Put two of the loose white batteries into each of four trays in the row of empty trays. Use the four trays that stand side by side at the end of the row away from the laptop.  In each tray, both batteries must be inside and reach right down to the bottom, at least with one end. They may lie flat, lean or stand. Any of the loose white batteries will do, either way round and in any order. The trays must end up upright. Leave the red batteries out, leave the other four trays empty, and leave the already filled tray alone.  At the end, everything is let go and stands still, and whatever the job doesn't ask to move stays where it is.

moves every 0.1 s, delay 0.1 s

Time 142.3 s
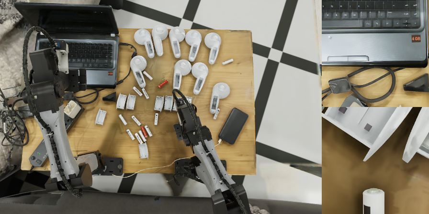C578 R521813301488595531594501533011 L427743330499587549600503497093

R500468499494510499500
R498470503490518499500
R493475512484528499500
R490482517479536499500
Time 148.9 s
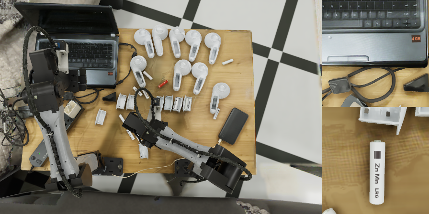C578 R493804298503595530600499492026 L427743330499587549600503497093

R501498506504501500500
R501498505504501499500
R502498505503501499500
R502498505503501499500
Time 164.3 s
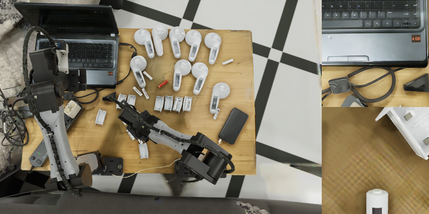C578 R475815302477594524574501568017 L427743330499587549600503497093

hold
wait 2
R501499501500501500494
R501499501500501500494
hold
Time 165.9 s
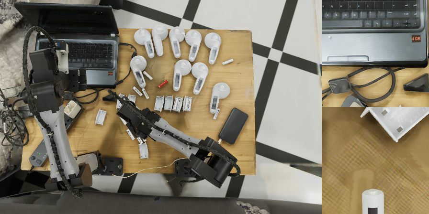C578 R478804303482596522580501560011 L427743330499587549600503497093

R549489508482538495500
R548495507481539495500
R544498508481538496500
R542499510482537497500
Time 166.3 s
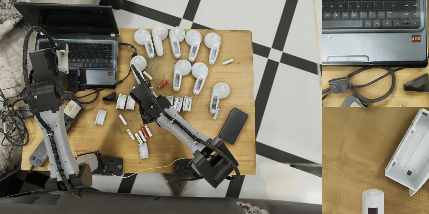C578 R494800310495599513597501523011 L427743330499587549600503497093

R532501512487530499500
R522503512491522500500
R509509509495512501500
R501514508497504502500
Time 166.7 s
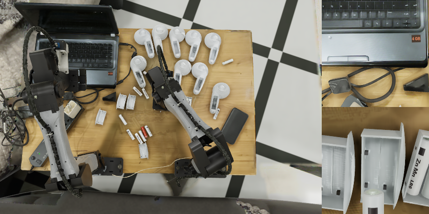C578 R505801317502600503600499491011 L427743330499587549600503497093

R498513504498501502500
R498512501
R499508498
R499506496
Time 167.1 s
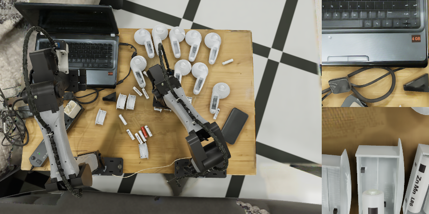C578 R505804319502600502599498489011 L427743330499587549600503497093

R499504497
R499504497
R499504496497500502500
R499504496497500502500
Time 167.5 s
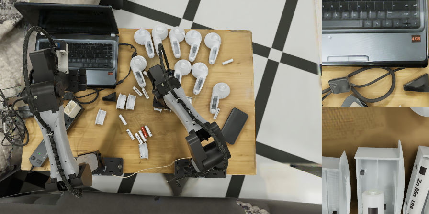C578 R505804319501600502599499489011 L427743330499587549600503497093

R500504496
R500503497
R500502498
hold
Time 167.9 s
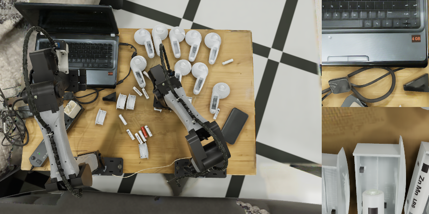C578 R505805318500600500599500488011 L427743330499587549600503497093

hold
hold
R501504502500501499500
R501507504
R501508504500502499500
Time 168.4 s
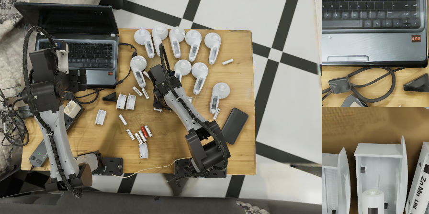C578 R505806318500600499599500489011 L427743330499587549600503497093

R501507505
R500506506
R500507506
R500507506
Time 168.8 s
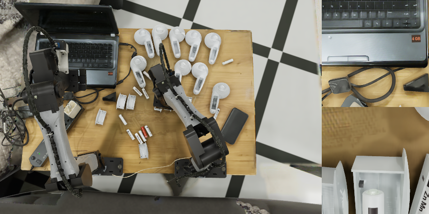C578 R505809319500600498599500488011 L427743330499587549600503497093

R500506506
R500504505
R500502504
R500500502
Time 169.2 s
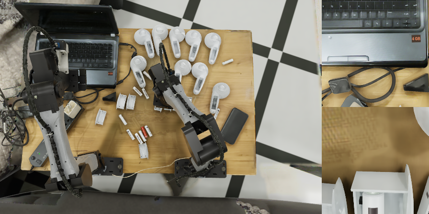C578 R505811320500600498599500487011 L427743330499587549600503497093

hold
hold
hold
R500499501501500500514
R500499501501500500506
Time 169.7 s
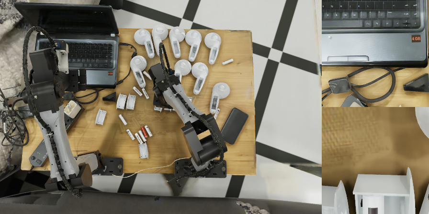C578 R505811320500600499599500487011 L427743330499587549600503497093

hold
hold
hold
hold
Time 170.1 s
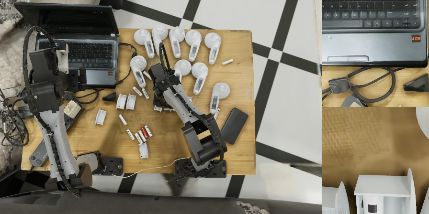C578 R505811320500600499599500487017 L427743330499587549600503497093

hold
R501487500501499500500
R501475500
R493465505507490500500
R484458512513482501500
R473466517519471502509
R464475519523463502509
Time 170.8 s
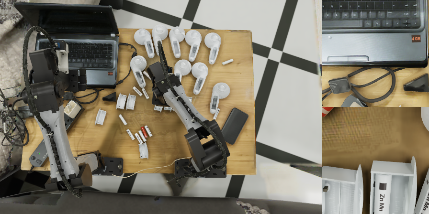C578 R502803322498600505600502496019 L427743330499587549600503497093

R460485520524460503506
R459489521525460503500
R467495518520468503500
R472497516517476503500
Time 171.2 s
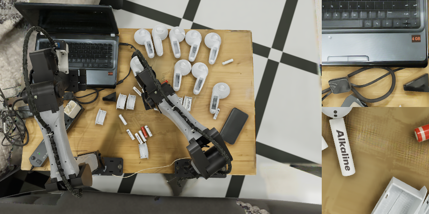C578 R493800323491598520595503530026 L427743330499587549600503497093

R481503514512486503500
R487507511507493502500
R492508509504497501500
R494508507
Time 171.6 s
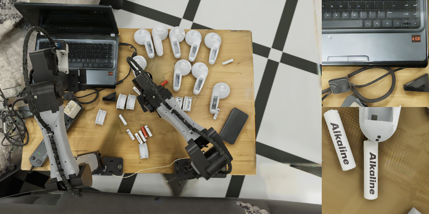C578 R487802326484595527588501547026 L427743330499587549600503497093

R496508505
R497505504
R496502504
R496501504
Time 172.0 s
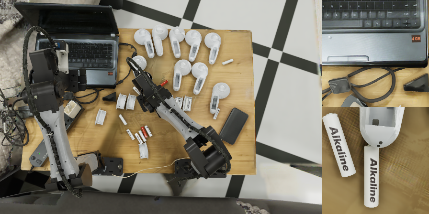C578 R487804326484595528588501547026 L427743330499587549600503497093

R497501504
R497502504
R497501503
R498501502
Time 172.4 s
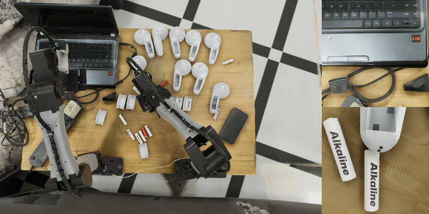C578 R486804327484595528588501548026 L427743330499587549600503497093

R498500501
hold
hold
hold
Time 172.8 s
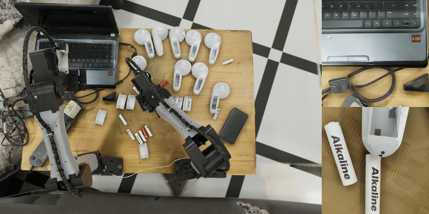C578 R486804327484594529588500548026 L427743330499587549600503497093

hold
R498508502499501500500
R495514504499502500500
R494518505
R495515505500503501500
R497511505501503501500
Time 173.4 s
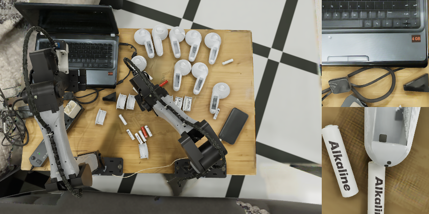C578 R485808328485595528588500548026 L427743330499587549600503497093

R498509505501503501500
R499509505
R499509504
R500508503
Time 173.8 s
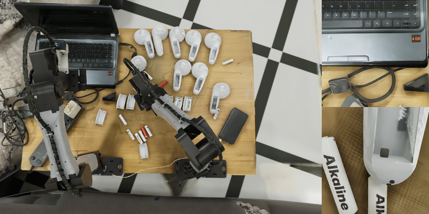C578 R484811329485595528588500548026 L427743330499587549600503497093

R500507503
R501507503
R502505502
R502504501
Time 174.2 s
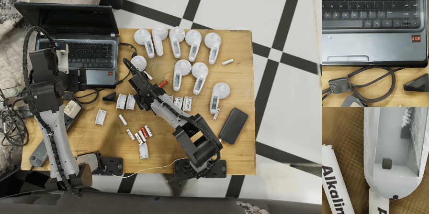C578 R483813330484595529588500548026 L427743330499587549600503497093

R502502501
R503502500
R503502500
R503502500
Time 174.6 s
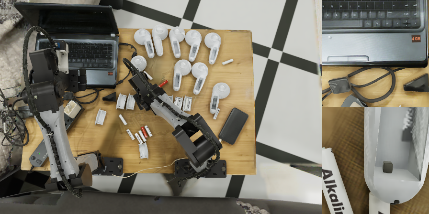C578 R483814330484594529588500548026 L427743330499587549600503497093

R502501500
hold
hold
R501501499500500500487
R501501499500500500487
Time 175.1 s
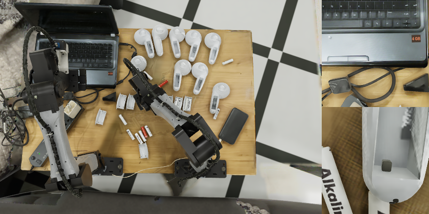C578 R483814330484594529588500547023 L427743330499587549600503497093

R501500500500500500492
hold
R499498501
R499498501
R499499501501500500494
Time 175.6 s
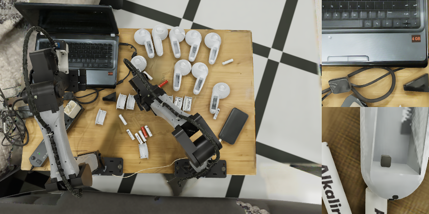C578 R483815330485595528588500547013 L427743330499587549600503497093

R499499501501500500494
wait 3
R502493498500500500500
R504487494499500500500
R507476490498501499500
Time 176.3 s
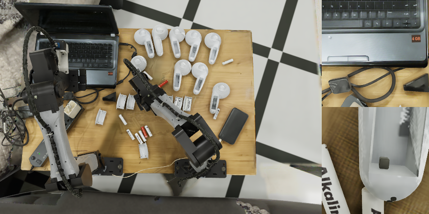C578 R483814330485595529589500547010 L427743330499587549600503497093

R508466486
R515460484494509500500
R523460483490517499500
R534470475482527498500
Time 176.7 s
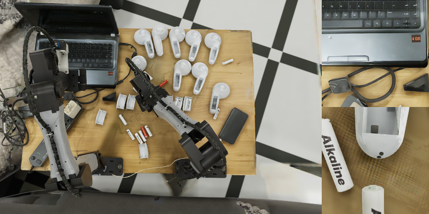C578 R486806327487595527590501543010 L427743330499587549600503497093

R542479465476535496500
R545489461474537496500
R543492462475537497500
R533495474482529499500
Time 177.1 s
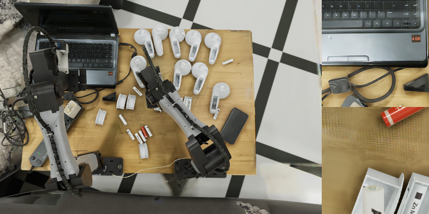C578 R497801323497599515599501516010 L427743330499587549600503497093

R523497485488522501500
R510502495494511502500
R502508501497505502500
R500511499497501501500
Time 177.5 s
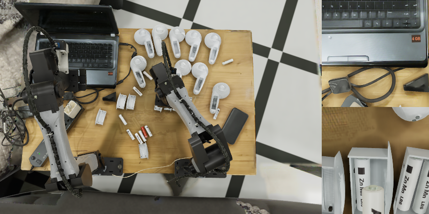C578 R507802320501600503599499489010 L427743330499587549600503497093

R500513496496500501500
R501509494495500501500
R501505493496500501500
R500503494496500501500
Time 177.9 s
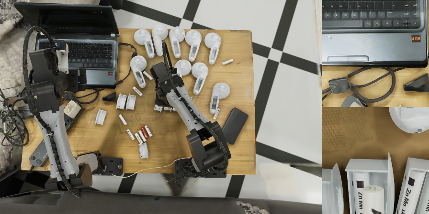C578 R507804321501600503599499488011 L427743330499587549600503497093

R500502493496500501500
R500502493496500501500
R500502493496500501500
R500502493496500500500
R501502494497500500500
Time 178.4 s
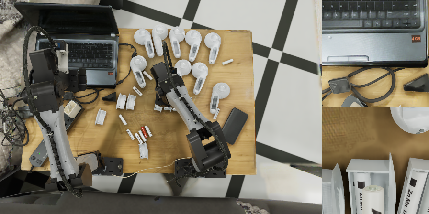C578 R507805321500600502599500488011 L427743330499587549600503497093

R501501495
R501501497
R501500498
hold
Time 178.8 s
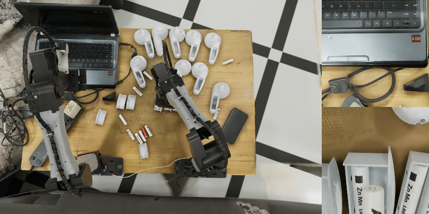C578 R507805319500600500599500488011 L427743330499587549600503497093

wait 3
R500504501
R500507501
R500507502
R499507505
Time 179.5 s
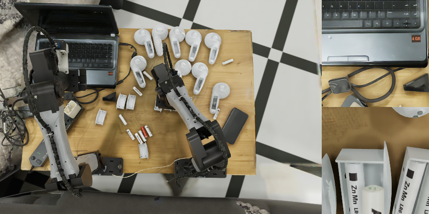C578 R507806318501600498599499488011 L427743330499587549600503497093

R499507508
R500509508
R500509508
R500508509
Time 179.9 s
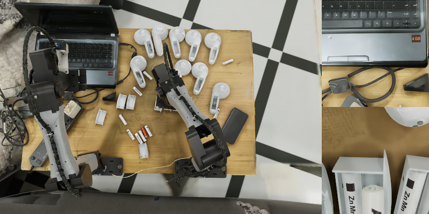C578 R508808319501600498599499487011 L427743330499587549600503497093

R499506508
R499504506
R498502505
R499502504
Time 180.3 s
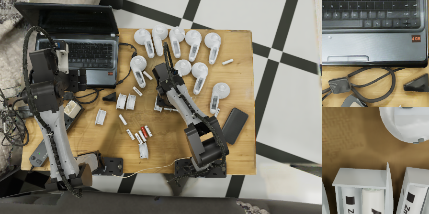C578 R508809320501600498599499487011 L427743330499587549600503497093

R499502504
R499502504
R499501503
R499501503
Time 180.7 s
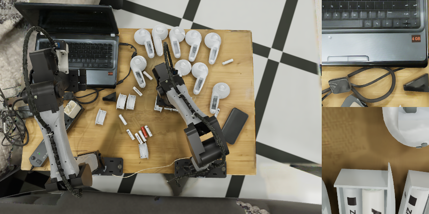C578 R508810320500600499599500487011 L427743330499587549600503497093

hold
hold
hold
hold
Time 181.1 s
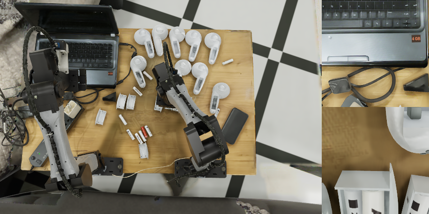C578 R508810321500600499599500488011 L427743330499587549600503497093

hold
R501499502
R502500503
R502500503
R501499503
R500499502
R499499502
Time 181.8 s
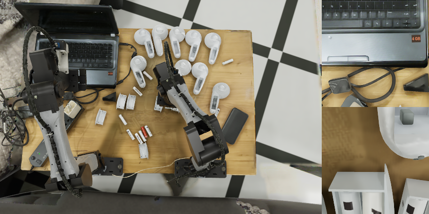C578 R508810321500600499599500487011 L427743330499587549600503497093

R499499502
R499499502
R499498502
R499498502
R499498502
R499498502
R500499501
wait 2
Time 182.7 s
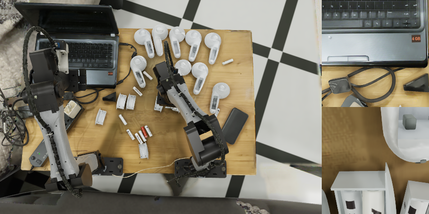C578 R508810322500600500599500488011 L427743330499587549600503497093

hold
R500500499500500500508
R500500499500500500508
R500500499500500500506
hold
